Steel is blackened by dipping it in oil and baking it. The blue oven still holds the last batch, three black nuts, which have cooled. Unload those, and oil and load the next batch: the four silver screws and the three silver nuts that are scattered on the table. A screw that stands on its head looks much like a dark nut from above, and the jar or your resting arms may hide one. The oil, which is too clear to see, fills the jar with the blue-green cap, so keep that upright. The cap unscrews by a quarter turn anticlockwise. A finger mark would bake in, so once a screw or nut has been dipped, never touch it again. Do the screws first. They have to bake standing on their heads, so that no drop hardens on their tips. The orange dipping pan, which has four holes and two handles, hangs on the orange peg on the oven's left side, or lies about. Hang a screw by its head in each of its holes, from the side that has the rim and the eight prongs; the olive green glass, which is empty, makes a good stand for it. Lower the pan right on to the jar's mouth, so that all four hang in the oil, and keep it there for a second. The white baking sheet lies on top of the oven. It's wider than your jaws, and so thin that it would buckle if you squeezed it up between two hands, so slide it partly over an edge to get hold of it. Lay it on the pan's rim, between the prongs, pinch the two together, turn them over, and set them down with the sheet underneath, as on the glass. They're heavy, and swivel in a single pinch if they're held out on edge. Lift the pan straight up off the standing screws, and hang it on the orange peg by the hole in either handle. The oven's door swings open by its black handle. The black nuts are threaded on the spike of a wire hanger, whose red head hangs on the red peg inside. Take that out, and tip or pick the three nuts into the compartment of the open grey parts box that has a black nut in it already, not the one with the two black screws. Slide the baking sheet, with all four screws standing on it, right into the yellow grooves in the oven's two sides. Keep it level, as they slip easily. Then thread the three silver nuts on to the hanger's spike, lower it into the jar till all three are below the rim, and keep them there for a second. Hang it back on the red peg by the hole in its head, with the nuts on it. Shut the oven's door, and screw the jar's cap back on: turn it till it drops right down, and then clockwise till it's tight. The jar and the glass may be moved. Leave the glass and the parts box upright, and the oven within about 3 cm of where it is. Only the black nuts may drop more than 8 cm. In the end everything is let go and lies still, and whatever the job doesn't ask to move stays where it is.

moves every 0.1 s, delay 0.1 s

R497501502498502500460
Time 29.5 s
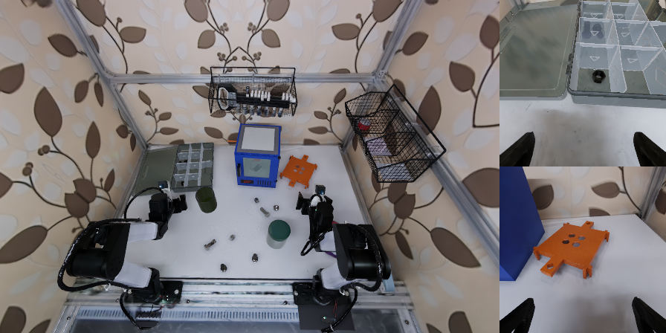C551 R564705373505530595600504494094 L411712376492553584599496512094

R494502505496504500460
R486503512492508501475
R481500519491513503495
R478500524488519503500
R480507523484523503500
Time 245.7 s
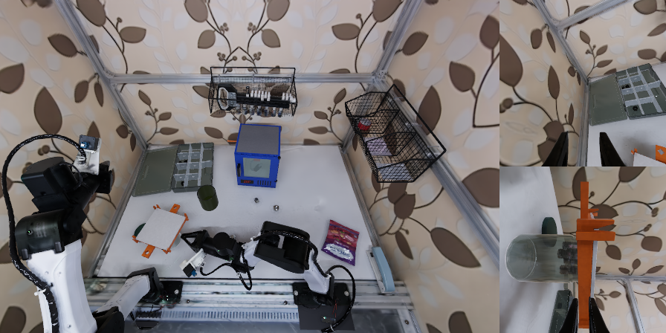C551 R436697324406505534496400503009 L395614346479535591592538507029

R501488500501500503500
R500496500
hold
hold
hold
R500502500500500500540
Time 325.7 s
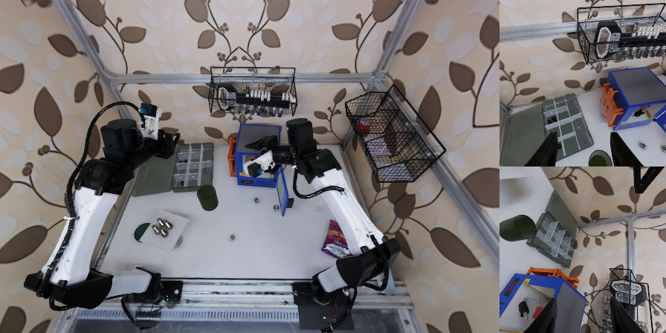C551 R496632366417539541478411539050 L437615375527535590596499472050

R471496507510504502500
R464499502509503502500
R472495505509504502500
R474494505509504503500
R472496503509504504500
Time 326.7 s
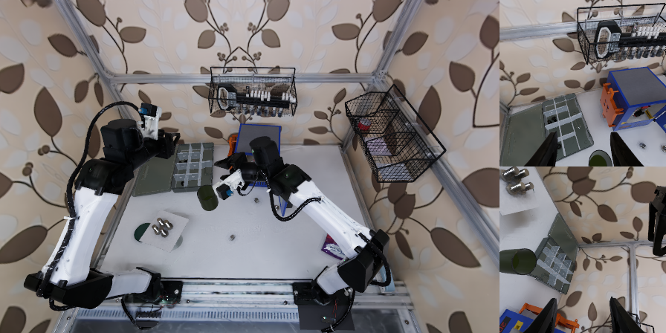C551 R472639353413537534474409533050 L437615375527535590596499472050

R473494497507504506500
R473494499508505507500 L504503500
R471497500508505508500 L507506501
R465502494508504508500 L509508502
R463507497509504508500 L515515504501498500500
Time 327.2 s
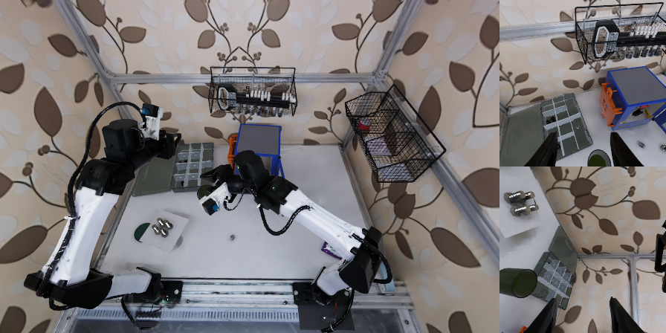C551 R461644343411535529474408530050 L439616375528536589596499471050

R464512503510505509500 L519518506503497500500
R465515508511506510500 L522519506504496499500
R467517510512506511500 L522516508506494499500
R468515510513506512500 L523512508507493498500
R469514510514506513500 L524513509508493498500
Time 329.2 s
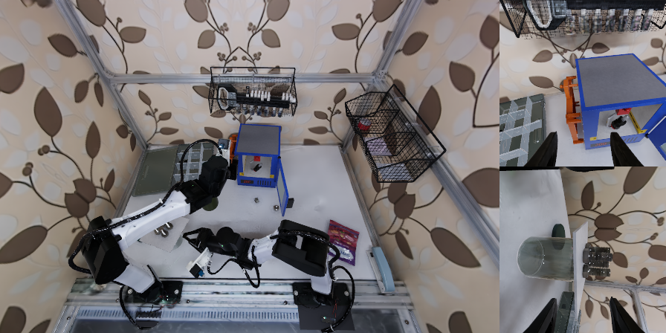C551 R441695321405515526486401506050 L481651384521527594597502477050

R499470512507508513500 L526526508504493498500
R500477511506507511500 L530531508504494499500
R500479511505507509500 L529529508504494499500
R500481510505507509500 L526521508505494498500
R500484509504506507500 L518509507506494497500
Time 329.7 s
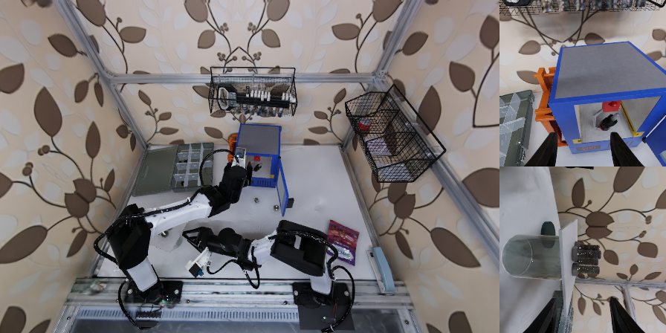C551 R441691323405508529493400502050 L495667386517526595598505481050

R499487507503504506500 L515501507506494496500
R499492504502503504500 L513498506506495496500
R498494502502501503500 L514500505505495496500
R498496500 L512504504503496498500
R498496500 L510505503503496499500
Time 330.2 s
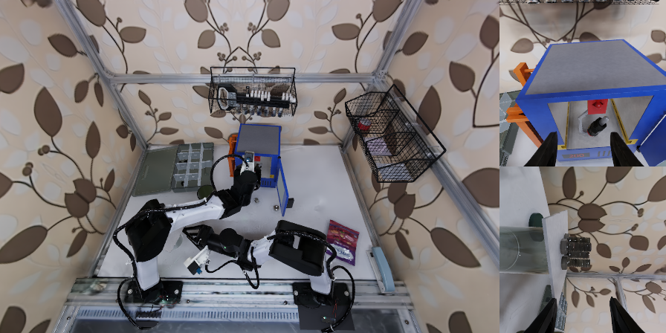C551 R441689324406502533497400499050 L501670388515521597599503484050

R498497500 L507503503502496499500
R498498500 L506502503502496499500
L507502502502497499500
L507502502502497499500
L507504501502497499500
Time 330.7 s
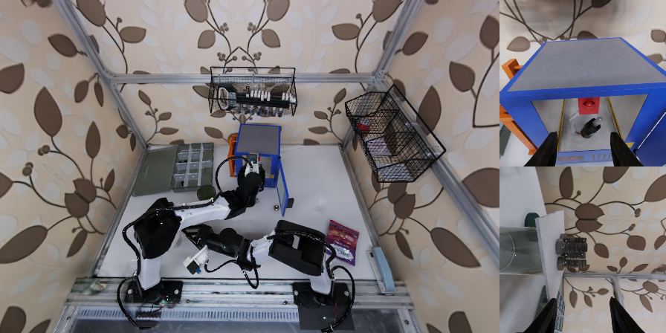C551 R440688324406501533498400498050 L504672389514520597599502485050

L505502501502497499500
L502500501
L500498501
L500497501
hold
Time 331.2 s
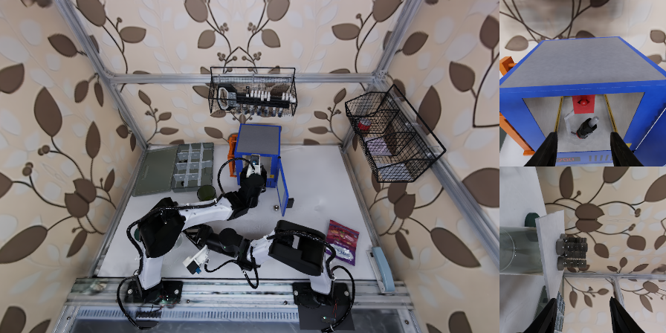C551 R440688324406501533498400498050 L505673389514519597599502486050

hold
hold
hold
L500502499
hold
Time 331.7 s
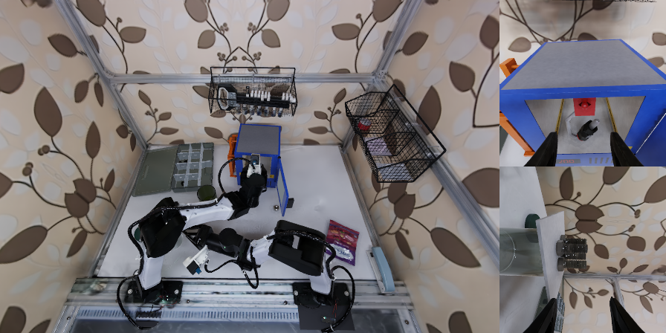C551 R440688324405501532498400498050 L505673389512518598599502488050

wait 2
R500504500 L500501503
R499507500499501500500 L501502506
R497513500 L502502512
R495516500499502502500 L502503518501499499500
R493517500499503503500 L502503520
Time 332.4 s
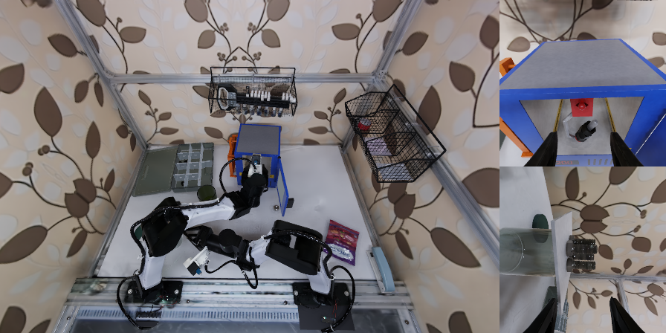C551 R439693324405504532495400500050 L507673391512517598599501488050

R492516500499504505500 L499504523501499499500
R492508501499504506500 L498503522
R492502503499504507500 L499501521
R491494505499504506500 L500500517
R489490506499503506500 L500501515
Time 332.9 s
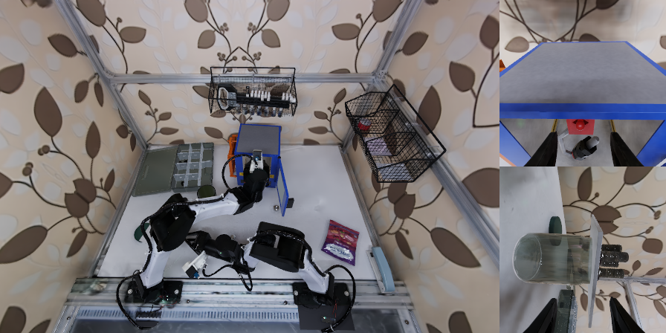C551 R436702324406505533495400500050 L507674397509516598600500491050

R489490505499503505500 L500502513
R490494505498502503500 L500503511
R492499504498502502500 L500503510
R495501503498502501500 L499503507
R496503503498502500500 L499502507
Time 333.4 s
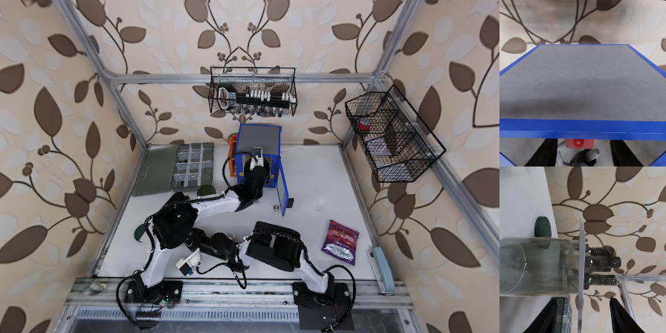C551 R431698326406500534500400499050 L508674400510515598600498491050

R495503503498502499500 L499502507
R493502504498502500500 L499503508
R494503503498502500500 L498503508
R498505502497502499500 L498504507
R500505501497502499500 L498504505
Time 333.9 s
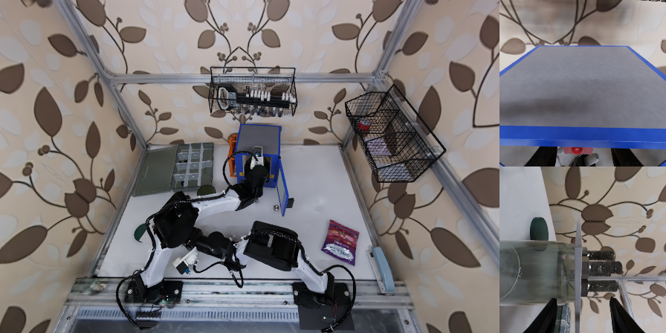C551 R429698327406499534500400499050 L508674401510515598600498491050

R501504501497502499500 L498503505499502502500
R501502501498502500500 L498503505499502502500
R501502501498502500500 L498503504499502502500
L498503504
L499503502
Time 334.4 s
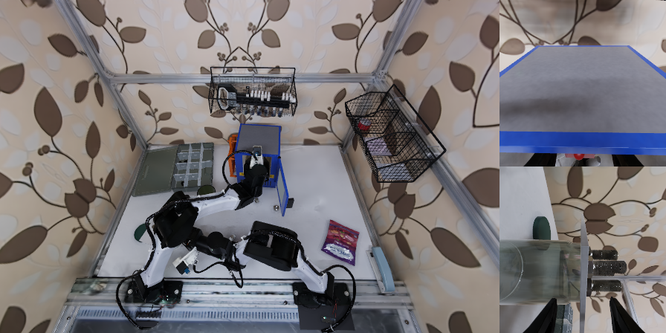C551 R429699327406500535500400500050 L508674402510515598599498490050

L500503500
L501503499
L500503499
L500502499
L500502499
L500502499
L500502499
L499502500
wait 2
R500501500500500499460 L500502500500500500460
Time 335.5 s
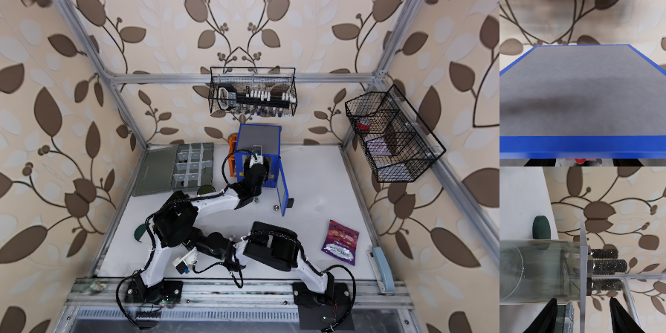C551 R429699327407500536500400501050 L508674403511516598599499489050

R500501500500500499460 L500501500500500500460
R500501500500500500468 L500501500500500500469
R500500500500500500489 L502501499500501500474
L502501499500501500474
L502501499500501500474
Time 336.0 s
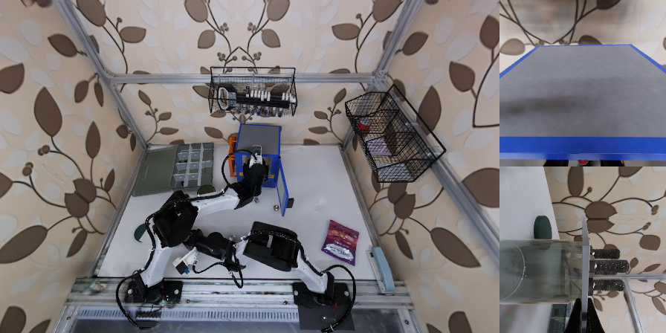C551 R429699327407501536499400501004 L507675403510516598599500490027

L501501499
hold
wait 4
L500500500
L500499500
L500497500
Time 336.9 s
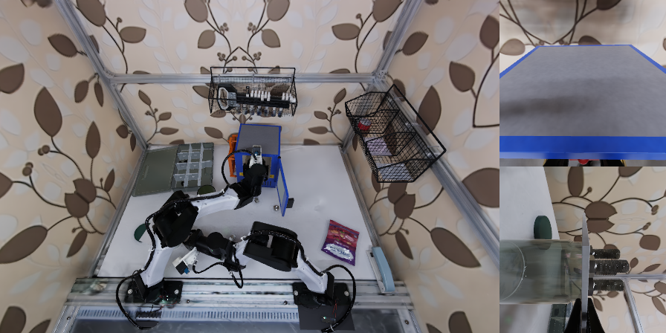C551 R429699327407501536499400501004 L507675403510515598599499489027

L500496500
L500495500
L499495499
L499495498
L499495497
L499496495
L498496494
L497496492
L497496491
L497496489
L497497488
L497497487
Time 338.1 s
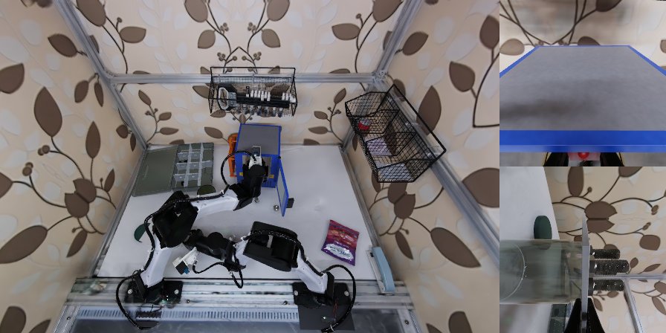C551 R429699327407501536499400501004 L507674402512514598599498488027

L496497484498498502490
L496497481498498503490
L495497481498497503490
L495498478498496504490
L494498476497496504490
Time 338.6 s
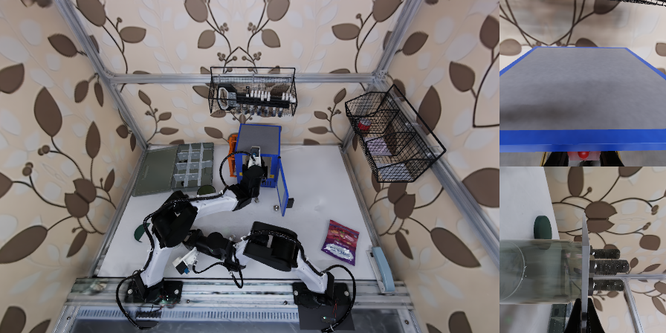C551 R429699327407501536499400501004 L507674402514512598599496486027

L495500476497495505490
L496500485497497503490
L497499491498498502490
L496490495
L496481498502497497490
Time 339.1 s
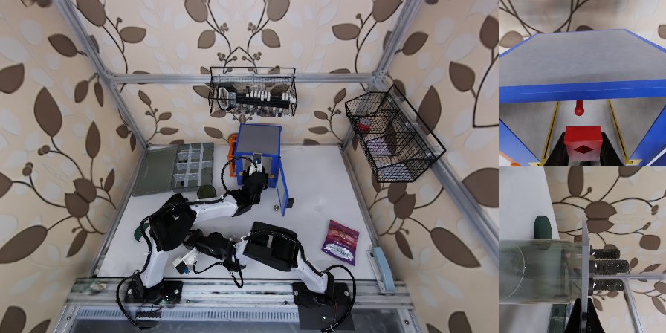C551 R429699327407501536499400501004 L507679396512518598599503487027

L496479499503497496490
L496479499503497495490
L497478499504497495490
L497478499504497495490
L498479499503498496490
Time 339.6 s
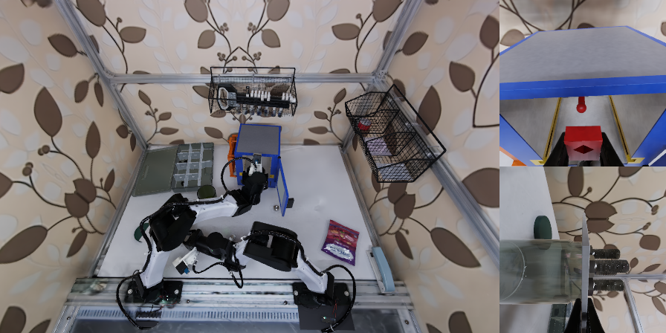C551 R429699327407501536499400501004 L506679396511519598599503488027

L499482500503499496490
L500488501502499497490
L501494501
L502499501
hold
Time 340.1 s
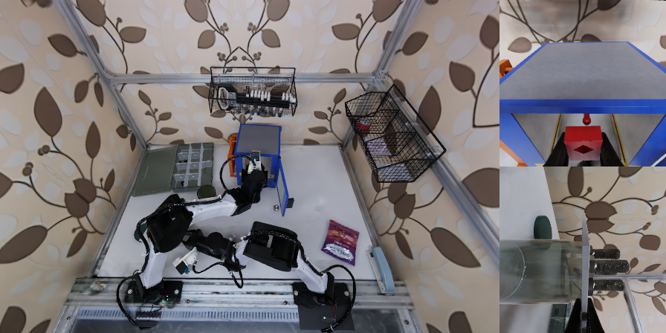C551 R429699327407501536499400501004 L506674395509516598600500491027

L501502501
L501502501
L501502500
L501502500
L501503500
L501503500
L501502500
L501503500
L501503497
L501503493
L498503486
L493503479
L477500480499499498490
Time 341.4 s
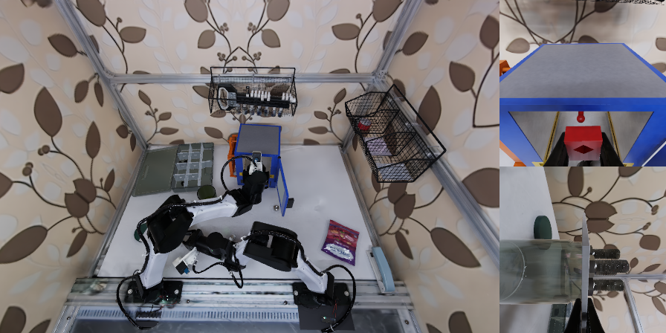C551 R429699327407501536499400501004 L507674392511516598599500489027

L464492484499497495490
L454485493499496491490
L451483500499496489490
L447488506498496489490
L462497505497498493490
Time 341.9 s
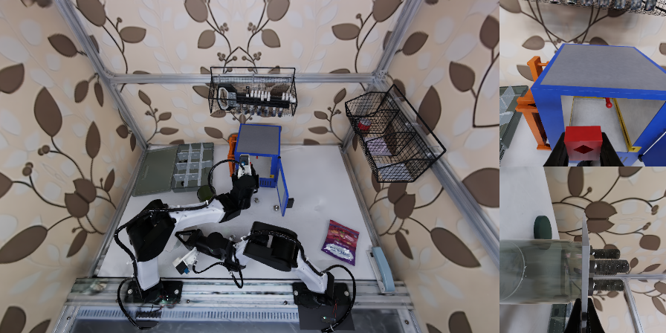C551 R429699327407501536499400501004 L495669388509516598599492492027

L466502502496499493490
L465505498496500493490
L456507497495500492490
L462507499495499494490
L463506497495499493490
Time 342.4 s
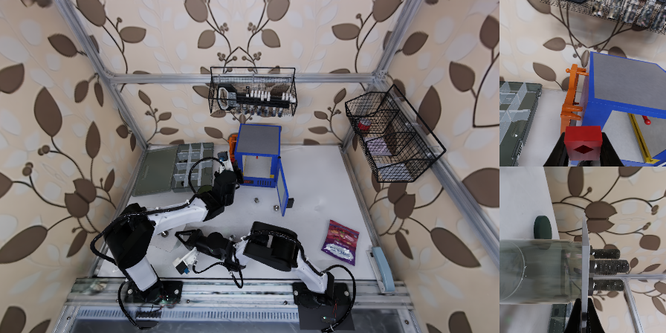C551 R429699327407501536499400501004 L479666389506516598598480497027

L464509493495500493490
L457514490493500493490
L464513494494500495490
L465512493495500493490
L466516490494500492490
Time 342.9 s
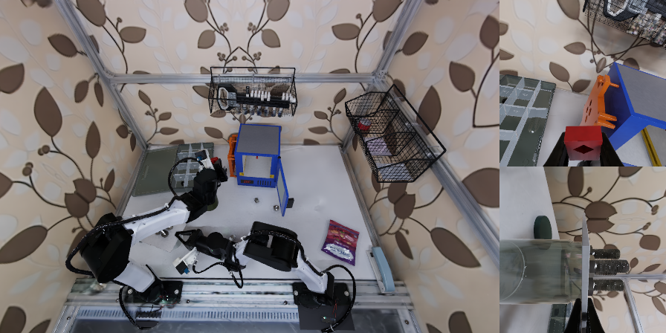C551 R429699327407501536499400501004 L464663388505517598595468501027

L458519488493499491490
L468515491494499493490
L469514497495499491490
L468517503494500489490
L462520505493499489490
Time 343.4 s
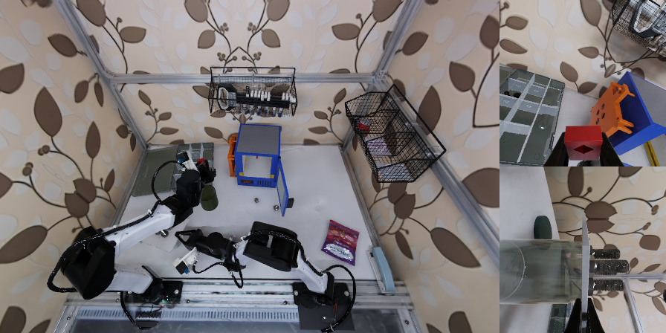C551 R429699327407501536499400501004 L449663387503518598589456505027

L460516510493498487490
L466513514494499485490
L466512518494499484490
L478510514495501488490
L479506515496501487490
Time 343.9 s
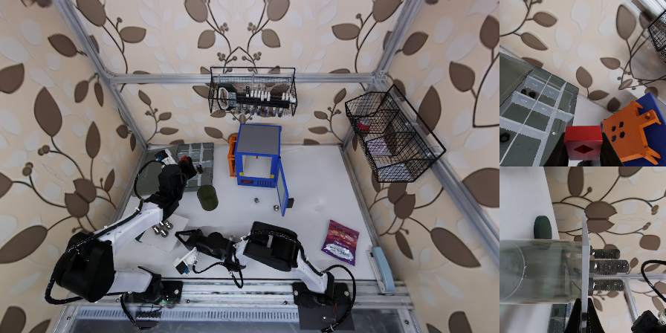C551 R429699327407501536499400501004 L431664392498522597580441515027

L477506517496501486490
L470506520496500485490
L474506516496500488490
L480507512496501489490
L485507510496502490490
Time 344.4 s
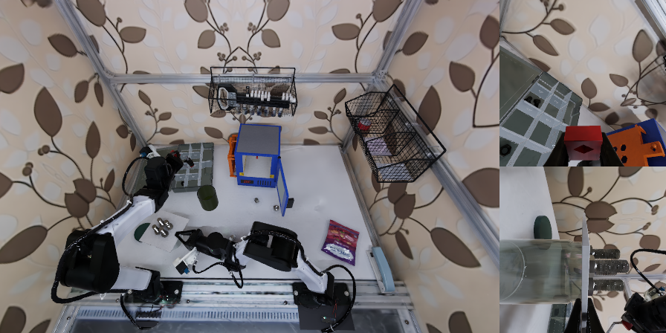C551 R429699327407501536499400501004 L420663398497524597569430519027

L484507510497501490490
L485507509497501492490
L488508507497501493490
L491507506497502494490
L492506505498502495490
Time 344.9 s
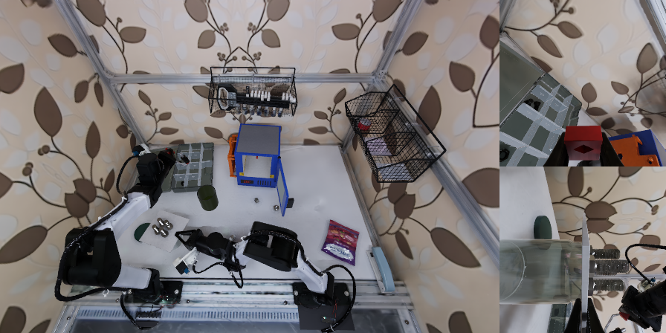C551 R429699327407501536499400501004 L414663401498525597563425521027

L492506505498501495490
L491507505498501496490
L491506506498501496490
L493506505498501497490
L496506504498501497490
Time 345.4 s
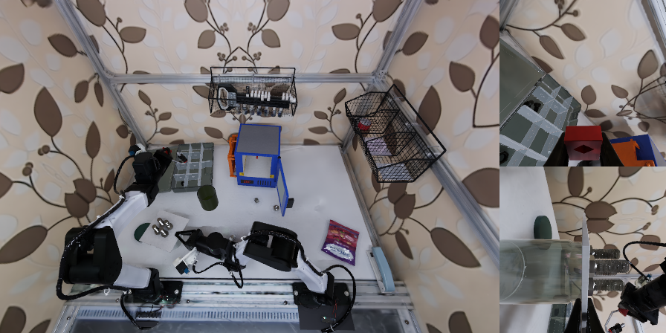C551 R429699327407501536499400501004 L411663402498525597559422521027

L498506503498502498490
L498507503498502499490
L498507503
L498507503
L499506502
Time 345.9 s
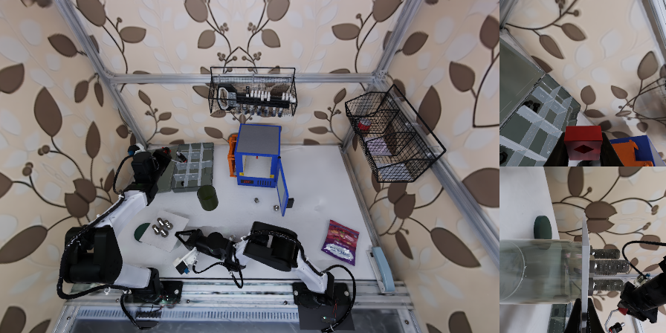C551 R429699327407501536499400501004 L410663402499526597558421521027

L500503501
hold
hold
hold
hold
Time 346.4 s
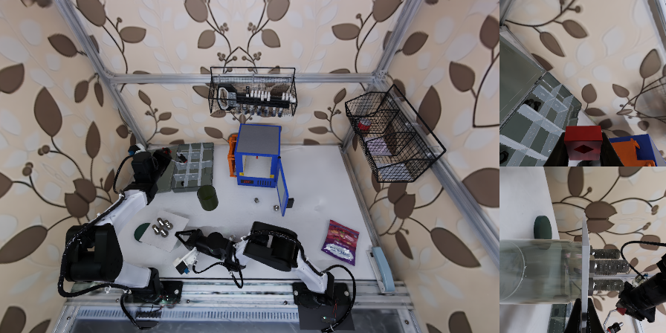C551 R429699327407501536499400501004 L410664403500527596558421521027

hold
R500497500500500501498 L499501500500501502490
R500495500 L499501500501502504490
R500491500501500503498 L500501500502504511490
R500488500501500503498 L502502500504507516490
R500484500501500504497 L503503500506510521490
R500479500502500505498 L503505499507511524490
R500476500502500505498 L504508497507512526490
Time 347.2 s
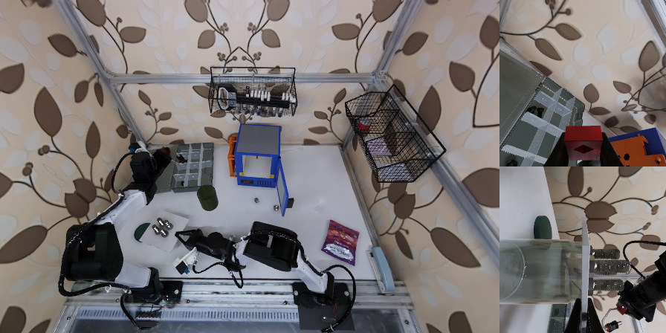C551 R429699327407501536499400501004 L410664403503524597569430515027

R500473499502500505498 L505508497508513527490
R500469500502500505498 L506506498509514528490
R501465500502500505498 L506505498509514528490
R500462500502500506497 L506504497509514528490
R500459500502500507497 L507504496509514528490
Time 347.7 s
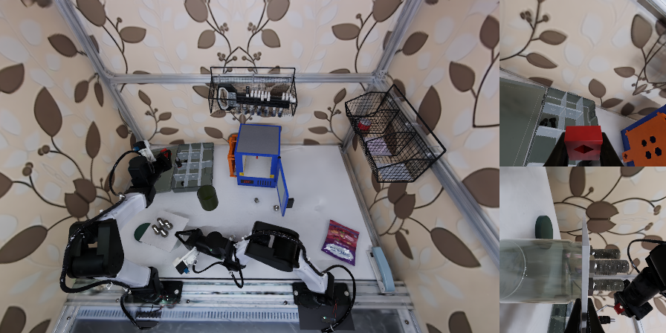C551 R429699327407504536497400502004 L411666403512518598590456497027

R500457500503500508497 L507505496509514528490
R500455500503500509497 L507506496509514528490
R500454500503500510497 L507508496508514529490
R500452500503500510497 L507508495508514529490
R499452500504500511497 L508508495508514529490
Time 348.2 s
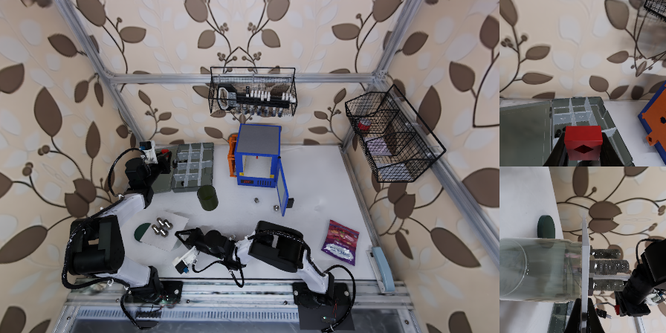C551 R429698327407507536493400503004 L411667403522515596597488479028

R499452500504500512497 L508508495508515528490
R499451500504500512497 L508509495508515528490
R499451500504500512497 L508509495508515528490
R499450500504500513497 L508506495509515528490
R499450500504500513497 L508505496509515528490
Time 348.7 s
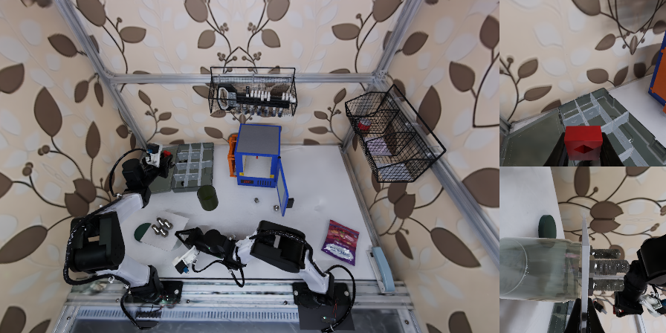C551 R429698327407509536492400504004 L412670402533516593591521464028

R499450500504500513497 L507505497509515528490
R499450500504500513497 L507504497508514528490
R499451500504500513497 L507505497508514528490
R499451500504500514497 L507506496507514528490
R499451500504500514497 L507508497506515527490
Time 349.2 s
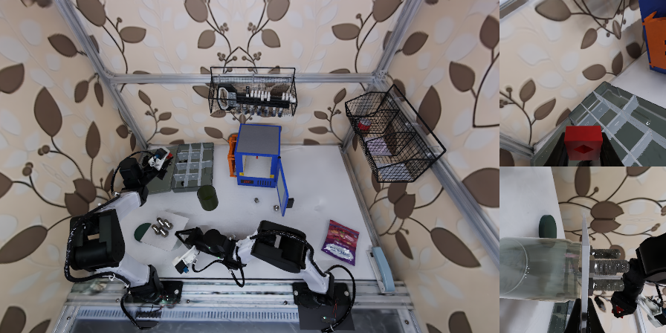C551 R430698327407509536491400504004 L413670402541518589574550456028

R498452500504500514497 L507510496506514527490
R498453500505500514497 L507512496505514527490
R498457500504500514497 L507513495505514527490
R498465500504500512498 L506511496503511519490
R498473501503500510498 L504509496501508512490
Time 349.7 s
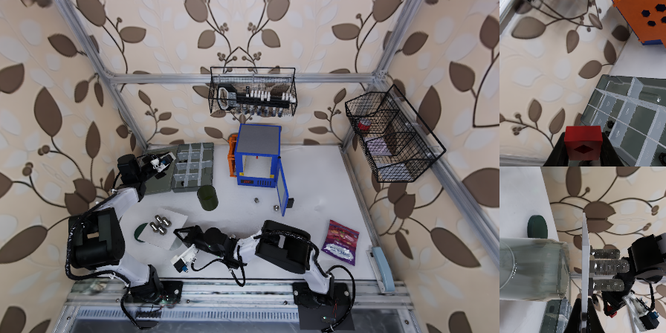C551 R429691327407504536496400502004 L414671402547525585544576453028

R498481501502500508498 L504509495499505506490
R499486501502500506498 L504508496498503502490
R500491500501500504498 L504506497498503501490
R500497500 L503505497
L503504497
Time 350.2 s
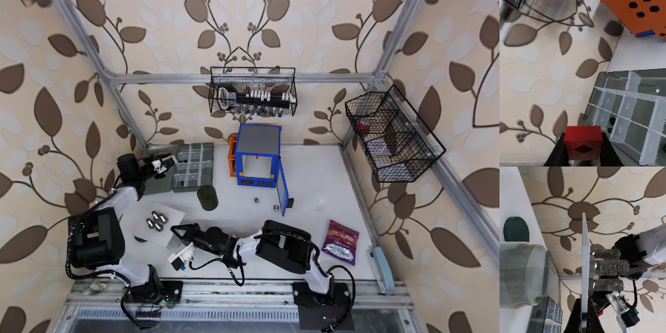C551 R429685327407497536504400500004 L414673401549527583539578452028

R500503500 L502503498
R500504500 L501502499
R500504500
R500504500
R500504500
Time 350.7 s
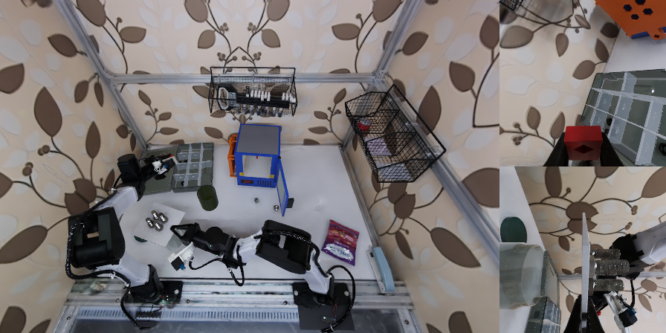C551 R429685327407496536504400500004 L415673400550528582538578450028

R500504500
R500504500
R500504500
R502504502499501499498
R505504504499503499498
R511505509499506498498
R517505513499510498498
R527507519499514497498
R535507523498518497498
R542506528498521498498
R545504530498523498498
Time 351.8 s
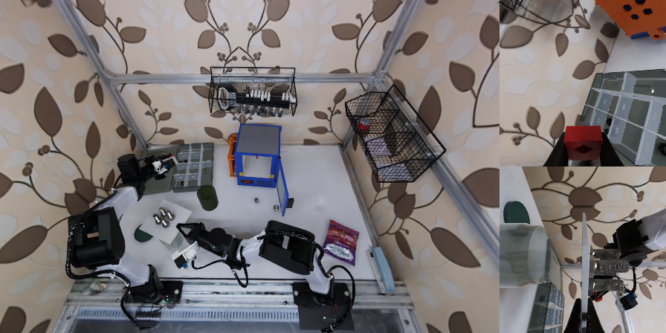C551 R436686331412499548502400501004 L415674400550528582538578450028

R536503525499519499498
R538503527499520499498
R542504527499522499498
R537506522499518499498
R540506524499520499498
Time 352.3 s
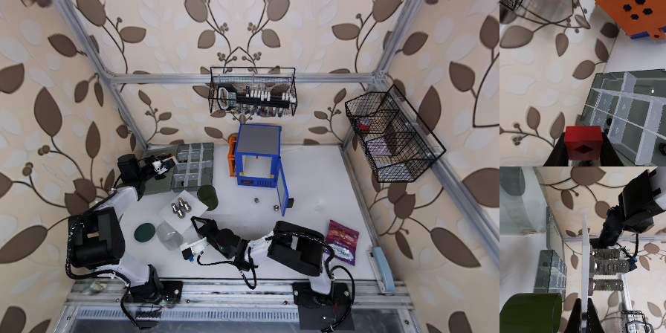C551 R447687338424501565500400501004 L415674400550528582538578450028

R544505526499521499498
R537505520499517499498
R540506521499519499498
R543506522499522499498
R549510522498524498498
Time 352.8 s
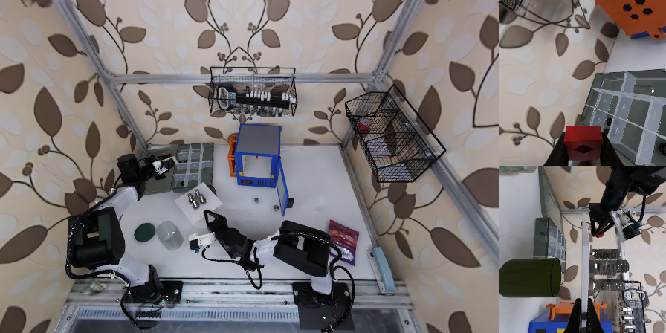C551 R458686344439501579501400501004 L415674400550528582538578450028

R553512524498526497498
R553515524498528497498
R553517523498528497498
R552522520498528497498
R551528518497528496498
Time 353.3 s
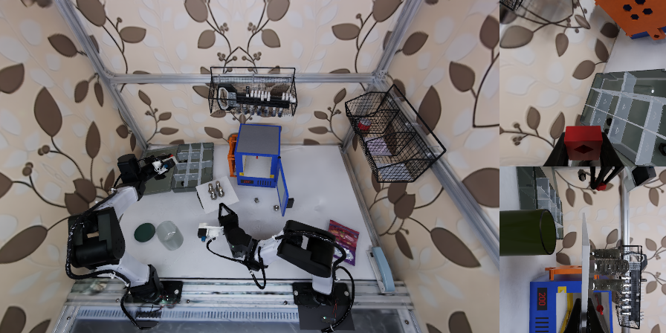C551 R473686351464500593503400501004 L415674400550528582538578450028

R550534516497528495498
R548541514496528493498
R547547512494527490498
R544546509494526489498
R535539506494519490498
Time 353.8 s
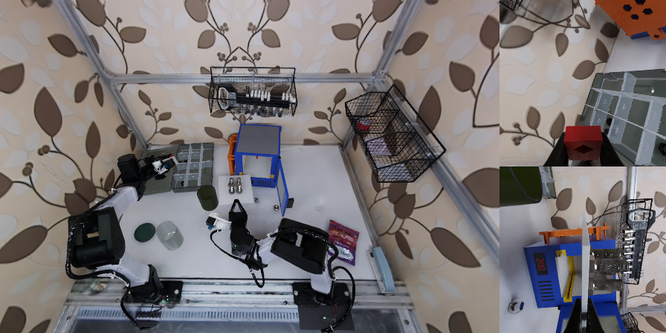C551 R488688356495498600508400499004 L415674400550528582538578450028

R531537506494517490498
R527535506494515489498
R523535506494513488498
R520535507494511487498
R517533507494509487498
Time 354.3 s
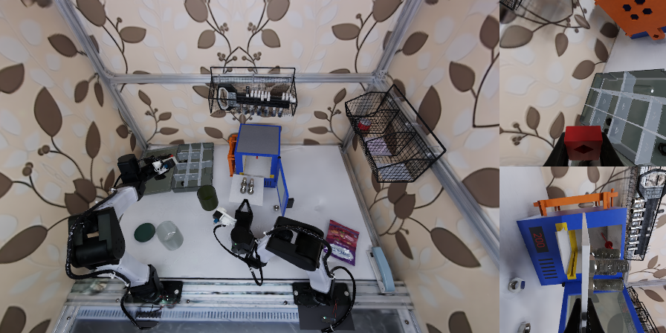C551 R496692358513499599510401498004 L415674400550528582538578450028

R516531507494508488498
R513530506493507487498
R511531507493505486498
R509532508493504486498
R509534509492503484498
